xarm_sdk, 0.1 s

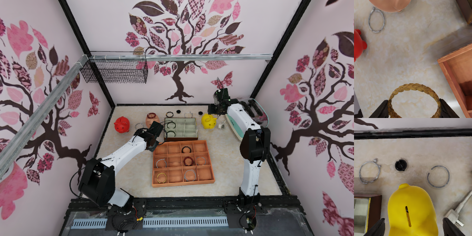R 537 -213 160, 57 10 -82, 5 -99 -9, 66. L 317 217 121, 47 25 -85, -39 -80 -45, 56. Camera -123 47 883, 64 -1 -77, -1 -100 0
right.set_servo_cartesian([537.0, -213.3, 160.1, -173.7, -34.6, -0.9])
right.set_gripper_position(592)
left.set_servo_cartesian([317.2, 217.5, 121.4, -151.8, -16.0, -34.3])
left.set_gripper_position(499)

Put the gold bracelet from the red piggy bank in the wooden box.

right.set_servo_cartesian([585.5, -256.9, 131.0, -180.5, -37.6, 4.1])
right.set_gripper_position(601)
left.set_servo_cartesian([250.0, 160.0, 113.8, -163.1, -7.9, -53.0])
left.set_gripper_position(135)
